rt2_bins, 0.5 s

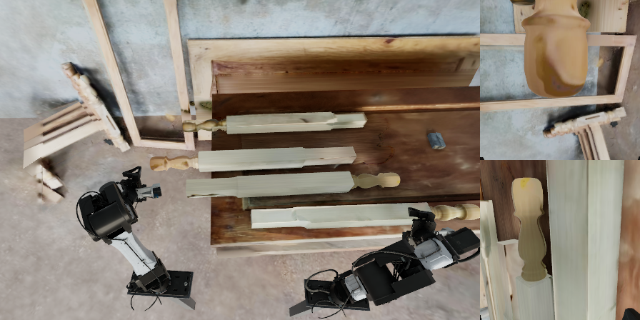R 223 -540 146, 77 -12 -63, -63 -2 -77, 93. L 377 457 70, 94 -6 -34, -35 -3 -94, 94. Camera -140 39 999, 56 2 -83, 6 -100 2

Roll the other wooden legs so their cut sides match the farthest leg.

0 128 128 128 128 128 128 1 128 128 128 128 128 128 1
